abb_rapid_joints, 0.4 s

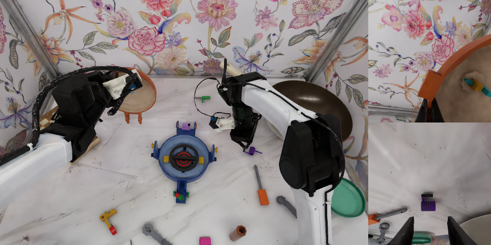R joints 19 132 113 -83 14 -47, 389 -215 59, -11 -31 -95, 92 -39 2, 45. L joints -13 89 56 26 -4 66, 482 201 271, 98 -16 -11, -17 -37 -92, 5. Camera 8 8 696, 58 -1 -81, 0 -100 1
T_ROB_R: MoveAbsJ [18.8,131.7,112.7,-83.1,13.9,-46.6], vmax, fine, tool0;
T_ROB_R: g_MoveTo 45.2;
T_ROB_L: MoveAbsJ [-13.4,89.2,56.5,25.9,-4.0,66.3], vmax, fine, tool0;
T_ROB_L: g_MoveTo 4.9;

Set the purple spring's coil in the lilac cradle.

T_ROB_R: MoveAbsJ [18.8,131.6,112.7,-83.9,13.8,-46.8], vmax, fine, tool0;
T_ROB_R: g_MoveTo 46.4;
T_ROB_L: MoveAbsJ [-13.6,87.4,56.5,31.8,-1.5,66.4], vmax, fine, tool0;
T_ROB_L: g_MoveTo 0.0;
